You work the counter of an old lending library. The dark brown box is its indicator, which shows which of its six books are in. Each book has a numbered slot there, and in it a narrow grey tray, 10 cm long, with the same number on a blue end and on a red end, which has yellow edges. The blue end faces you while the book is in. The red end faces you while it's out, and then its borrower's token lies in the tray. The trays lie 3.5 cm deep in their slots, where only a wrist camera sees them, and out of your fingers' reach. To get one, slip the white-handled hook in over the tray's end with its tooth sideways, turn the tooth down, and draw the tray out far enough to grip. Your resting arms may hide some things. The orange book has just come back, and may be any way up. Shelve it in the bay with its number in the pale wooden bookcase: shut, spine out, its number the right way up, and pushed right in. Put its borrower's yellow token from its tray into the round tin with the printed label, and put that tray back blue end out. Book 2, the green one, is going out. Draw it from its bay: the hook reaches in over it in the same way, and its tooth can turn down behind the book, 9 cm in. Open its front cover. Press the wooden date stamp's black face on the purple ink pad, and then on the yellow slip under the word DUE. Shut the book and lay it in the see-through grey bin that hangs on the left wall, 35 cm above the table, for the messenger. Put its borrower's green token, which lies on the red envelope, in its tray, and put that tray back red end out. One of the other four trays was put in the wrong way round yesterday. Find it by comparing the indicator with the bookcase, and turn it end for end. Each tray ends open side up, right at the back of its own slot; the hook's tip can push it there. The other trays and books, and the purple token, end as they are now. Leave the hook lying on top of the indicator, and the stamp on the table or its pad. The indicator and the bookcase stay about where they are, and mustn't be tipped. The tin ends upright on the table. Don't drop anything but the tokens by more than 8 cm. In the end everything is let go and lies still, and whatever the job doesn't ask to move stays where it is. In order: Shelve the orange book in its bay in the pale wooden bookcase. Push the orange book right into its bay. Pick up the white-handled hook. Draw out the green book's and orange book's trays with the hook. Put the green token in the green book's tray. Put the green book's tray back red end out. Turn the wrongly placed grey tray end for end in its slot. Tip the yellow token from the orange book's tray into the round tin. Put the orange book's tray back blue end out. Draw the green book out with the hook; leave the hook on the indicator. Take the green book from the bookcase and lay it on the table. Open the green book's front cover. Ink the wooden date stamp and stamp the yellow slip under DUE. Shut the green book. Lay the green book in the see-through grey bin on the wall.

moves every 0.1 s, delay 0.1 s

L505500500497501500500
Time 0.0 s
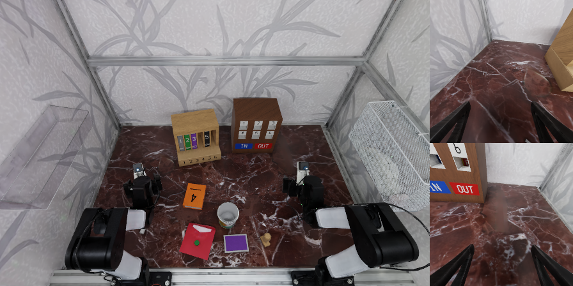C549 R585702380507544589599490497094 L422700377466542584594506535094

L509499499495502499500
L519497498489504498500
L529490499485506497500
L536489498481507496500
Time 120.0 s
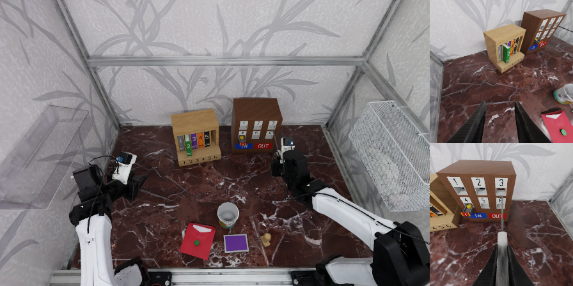C549 R562672385500545589600498501015 L434662358537550578591499458045

hold
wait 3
R500500503
R500500505
R500499507500500498490
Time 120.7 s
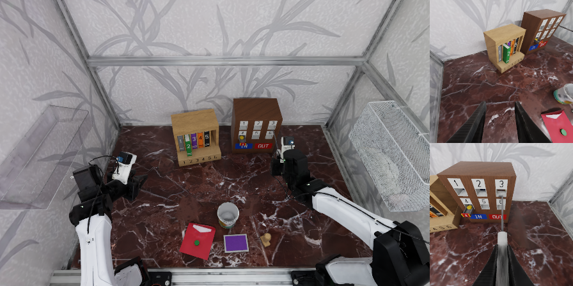C549 R562672386500545589600498501015 L434662358537550578591499458045

R500499508
R499499507
R500499505
R500500503500500498490
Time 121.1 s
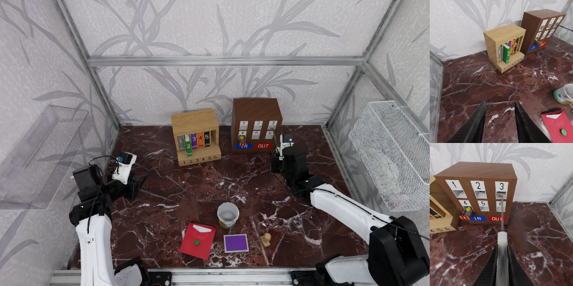C549 R562671388500545589600497501015 L434662358537550578591499458045

hold
hold
hold
hold
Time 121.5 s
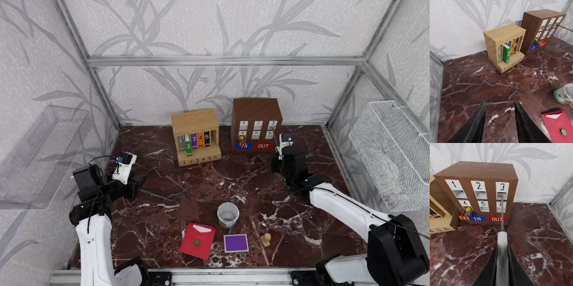C549 R561671389500545589600496502015 L434662358537550578591499458045

hold
R501500503
R501500506
R501500506
R502499507
R502498507
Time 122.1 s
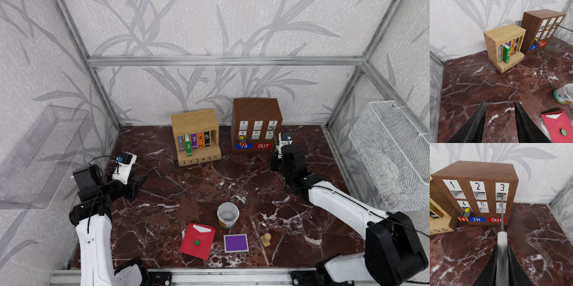C549 R562672390501545589600495501015 L434662358537550578591499458045

R501497508
R500497509
R499498507
R499497505
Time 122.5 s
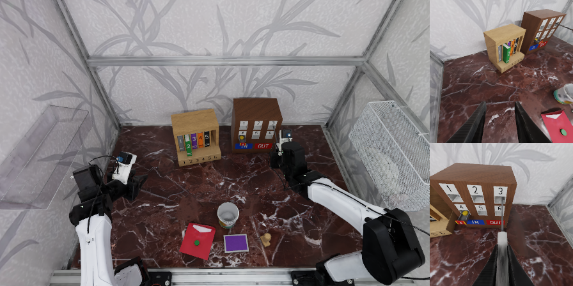C549 R562670393502545589600495500015 L434662358537550578591499458045

R499495504
R499494503
R499494503499499499490
R499493503
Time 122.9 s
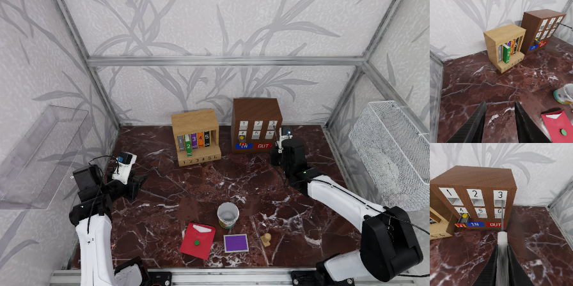C549 R562669395502545589600495501015 L434662358537550578591499458045

R499492505
R499491506
R500490508
R500489508
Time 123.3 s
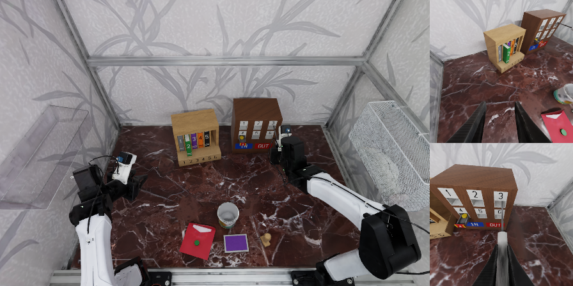C549 R562669396502547588600493501016 L434662358537550578591499458045

R499491509
R499493509503500502490
R499494510503500502490
R499495511503500502490
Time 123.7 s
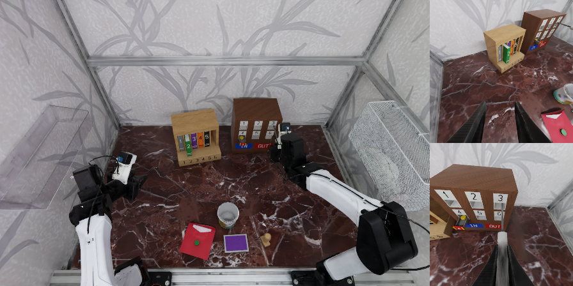C549 R562668398503547588600493501015 L434662358537550578591499458045

R499496510503500502490
R498498509
R498500507
R498501506
